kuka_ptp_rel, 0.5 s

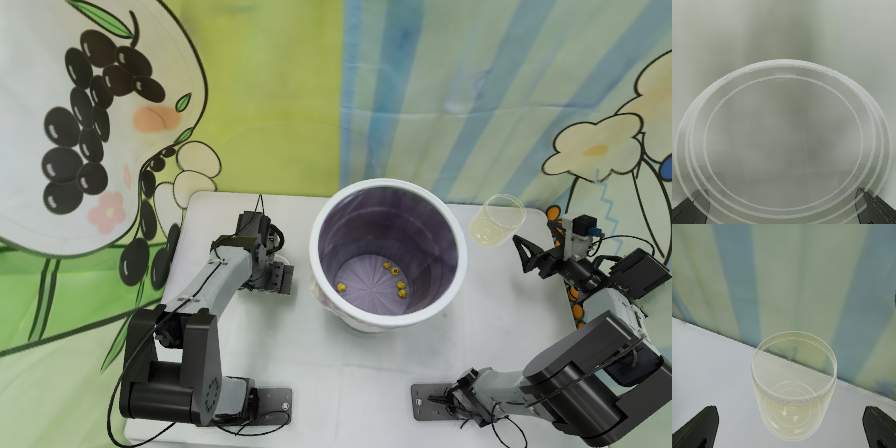R joints -54 90 48 -6 -68 -45, 323 -408 158, 90 34 -28, 35 -93 -1, 92. L joints -6 91 50 -45 3 1, 264 194 21, 6 -5 -100, -13 -99 4, 90. Camera 13 38 820, 46 -2 -89, -2 -100 0

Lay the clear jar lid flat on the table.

R: GRIP(92.2)
L: PTP_REL {A1 0.03, A2 0.00, A3 0.08, A4 -0.08, A5 -0.10, A6 0.27}
L: GRIP(87.8)
